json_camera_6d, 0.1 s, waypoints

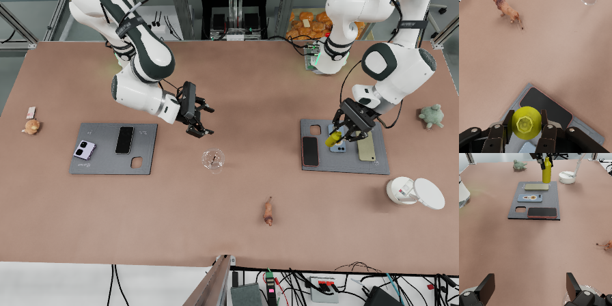R -62 -117 870, 78 21 59, 0 94 -34, 89. L 409 -64 878, -33 52 78, -53 -79 30, 36. Camera 1048, -3 -34 -94
{"right": {"position": [-0.062, -0.117, 0.870], "rotation": [0.623, -0.263, -0.737, 0.001, 0.942, -0.335], "gripper": 0.089}, "left": {"position": [0.409, -0.064, 0.878], "rotation": [-0.778, 0.320, -0.541, -0.535, -0.789, 0.303], "gripper": 0.036}}

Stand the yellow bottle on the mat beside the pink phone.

{"right": {"position": [-0.062, -0.114, 0.871], "rotation": [0.624, -0.266, -0.735, -0.002, 0.940, -0.342], "gripper": 0.089}, "left": {"position": [0.441, -0.034, 0.930], "rotation": [-0.755, 0.352, -0.553, -0.571, -0.768, 0.291], "gripper": 0.000}}
